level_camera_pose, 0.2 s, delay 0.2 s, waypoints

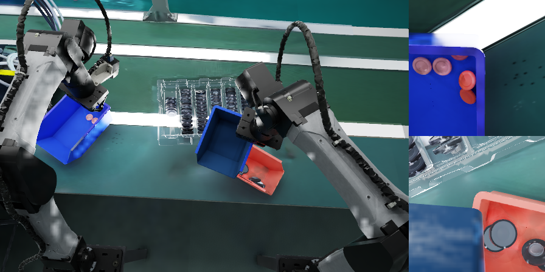R 119 621 250, -7 98 17, 93 13 -35, 2. L -299 648 356, -9 99 5, 83 10 -56, 38. Camera 803, 0 93 38, 100 0 0
R530655313493598517593513465002 L425662339491599505583510444038

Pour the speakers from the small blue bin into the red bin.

R497668308483597485598515486000 L425663340490599505582511444039
